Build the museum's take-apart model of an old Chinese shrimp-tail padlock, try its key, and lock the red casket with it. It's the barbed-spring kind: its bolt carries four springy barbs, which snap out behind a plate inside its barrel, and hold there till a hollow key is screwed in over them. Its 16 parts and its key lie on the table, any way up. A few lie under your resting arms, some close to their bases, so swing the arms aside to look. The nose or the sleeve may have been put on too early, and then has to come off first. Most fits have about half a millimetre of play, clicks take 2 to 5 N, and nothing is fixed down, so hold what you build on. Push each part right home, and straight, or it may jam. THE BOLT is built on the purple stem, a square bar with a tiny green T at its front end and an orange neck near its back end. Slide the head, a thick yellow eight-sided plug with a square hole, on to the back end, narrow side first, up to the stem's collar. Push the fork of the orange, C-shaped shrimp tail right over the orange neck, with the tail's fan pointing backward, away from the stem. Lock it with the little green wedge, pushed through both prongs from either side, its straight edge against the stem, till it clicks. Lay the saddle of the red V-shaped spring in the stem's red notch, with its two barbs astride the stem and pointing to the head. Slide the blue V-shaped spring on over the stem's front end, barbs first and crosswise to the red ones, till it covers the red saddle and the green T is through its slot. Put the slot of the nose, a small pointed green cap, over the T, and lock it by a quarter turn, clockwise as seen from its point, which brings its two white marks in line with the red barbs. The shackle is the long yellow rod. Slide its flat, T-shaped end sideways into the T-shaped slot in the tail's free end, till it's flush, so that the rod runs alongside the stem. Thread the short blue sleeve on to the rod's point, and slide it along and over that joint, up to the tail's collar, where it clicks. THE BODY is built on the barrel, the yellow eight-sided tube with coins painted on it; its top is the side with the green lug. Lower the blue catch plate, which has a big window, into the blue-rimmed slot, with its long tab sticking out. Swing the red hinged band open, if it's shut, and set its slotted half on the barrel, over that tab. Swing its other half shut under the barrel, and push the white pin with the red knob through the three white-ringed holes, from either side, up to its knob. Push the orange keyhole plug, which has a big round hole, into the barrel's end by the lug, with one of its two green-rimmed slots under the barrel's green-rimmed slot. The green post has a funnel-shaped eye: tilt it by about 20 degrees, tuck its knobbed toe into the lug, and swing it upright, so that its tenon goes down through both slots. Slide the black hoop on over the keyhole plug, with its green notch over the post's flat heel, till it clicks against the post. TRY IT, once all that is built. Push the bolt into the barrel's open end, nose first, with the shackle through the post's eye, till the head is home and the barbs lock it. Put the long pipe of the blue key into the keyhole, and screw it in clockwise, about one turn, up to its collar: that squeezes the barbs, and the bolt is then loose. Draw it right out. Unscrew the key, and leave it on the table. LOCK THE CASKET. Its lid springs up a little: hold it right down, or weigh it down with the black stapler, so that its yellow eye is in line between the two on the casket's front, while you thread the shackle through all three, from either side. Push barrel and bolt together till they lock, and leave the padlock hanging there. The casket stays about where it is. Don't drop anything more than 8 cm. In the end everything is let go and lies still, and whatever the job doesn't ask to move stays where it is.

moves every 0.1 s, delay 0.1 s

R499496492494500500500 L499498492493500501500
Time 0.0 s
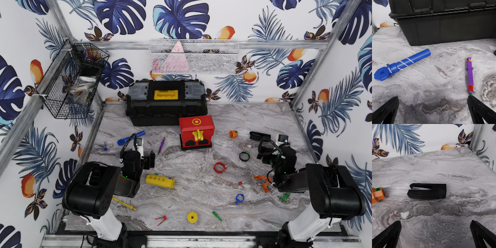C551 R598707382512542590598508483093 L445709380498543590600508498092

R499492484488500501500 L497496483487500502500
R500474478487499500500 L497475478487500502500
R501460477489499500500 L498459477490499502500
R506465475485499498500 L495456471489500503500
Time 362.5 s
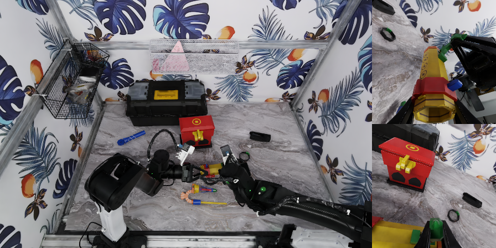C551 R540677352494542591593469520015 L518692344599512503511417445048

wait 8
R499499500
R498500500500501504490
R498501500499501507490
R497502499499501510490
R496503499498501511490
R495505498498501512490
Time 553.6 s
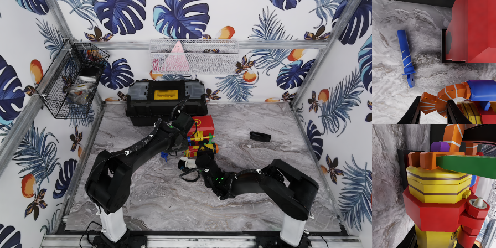C551 R516697375487534593494406533041 L486695376497590543599497513033

R509500499
R507500499
R506501499
R505501499 L498500500
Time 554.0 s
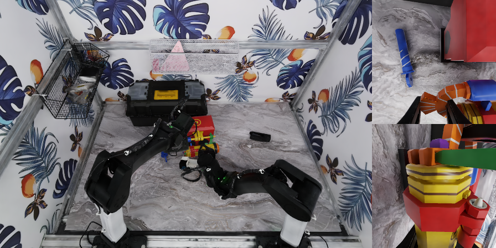C551 R517697375486535593494406534041 L487695376498590543599496513033

R504501499 L498500500
R504501500 L497500500
R504501500 L497500500
R504501500 L498500500
R504501500 L498500500
R504501500 L497500500
R504501500 L498500500
R504501500 L498500500
R504501500 L498500500
R504501500 L498500500
R504501500 L498500500
R504501500 L498500500
R503501500 L498500500
R503501500 L498500500
R505499499500503497490
R506497499500504495490 L500500499
R507495499500504493490
R509493499500505491490
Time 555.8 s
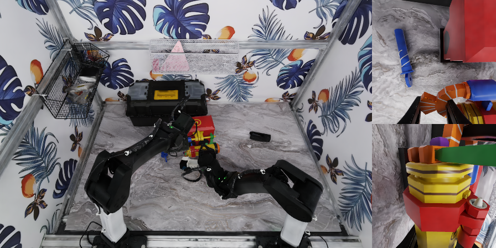C551 R517697375486535593493406535041 L487695376499590543599496512033

R508494500501505492490
R507495501501505493490
R506495501502505495490
R505495502502504495490
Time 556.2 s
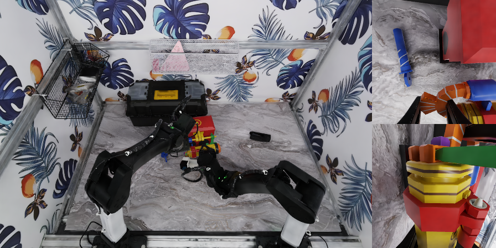C551 R518697374488537592490407536041 L488695376499590543599496511033

R505495502502504495490
R505495502502504495490
R505495502502504495490
R505495502502504496490
R505496502502504496490
R505495502502504496490
R505495502502504496490
R505495502502504496490
R505495502502504496490
R505496502502504496490
R505495502502504496490
R504496501502504497490
R503497501502504497490
R502498501502504499490
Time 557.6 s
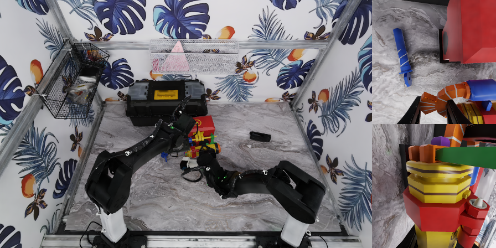C551 R518696374488537592489407536041 L488695376499590543599496511033

R501499500502504500490
R499500500502504500490
R498501500502504501490
R497502499502504502490
R496502499502504503490
R496502500502504503490
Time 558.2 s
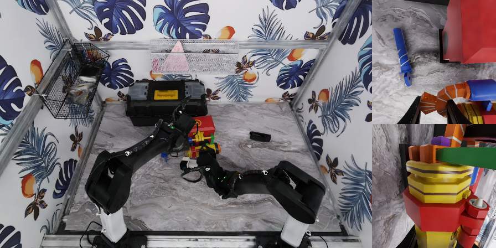C551 R518696374489537592490407535041 L488695376499590543599496511033

R496502500502503503490
R496502500502503503490
R496502500502503503490
R496502500502503503490
R496502500502503503490
R496502500502503503490
R496502500502503503490
R495502501502502502490
R494501501501501501490
R493501501
R491500501500500500490
R491500501
